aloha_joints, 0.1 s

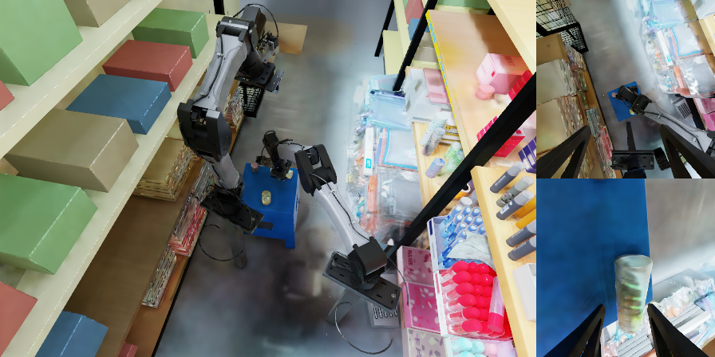R joints 57 171 136 -41 17 -45, 356 219 305, 37 2 -93, 92 14 37, 58. L joints 13 76 100 -84 7 10, 277 273 784, 50 -1 -87, 0 -100 2, 92. Camera -384 -143 1321, 53 31 -79, 52 -85 0
[0.221, 1.328, 1.737, -1.460, 0.131, 0.179, 1.00, 0.993, 2.987, 2.376, -0.712, 0.305, -0.779, 0.63]

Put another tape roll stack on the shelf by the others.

[0.221, 1.328, 1.737, -1.460, 0.131, 0.179, 1.00, 0.977, 3.037, 2.442, -0.727, 0.271, -0.788, 0.61]
